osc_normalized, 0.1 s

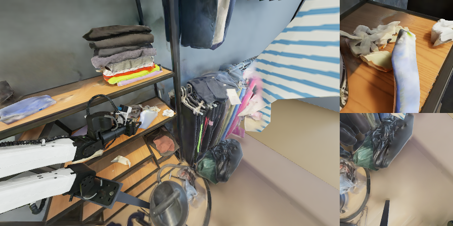R 271 -445 599, 47 0 -88, 1 -100 1, 94. L 302 333 394, 89 -18 -43, -22 -97 -4, 61. Camera -4 25 768, 71 23 -67, 21 -97 -11

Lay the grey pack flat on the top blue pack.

[0.000, 0.000, 0.000, 0.000, 0.000, 0.000, -1.00, 0.023, -0.009, -0.014, -0.001, 0.007, 0.004, -0.33]
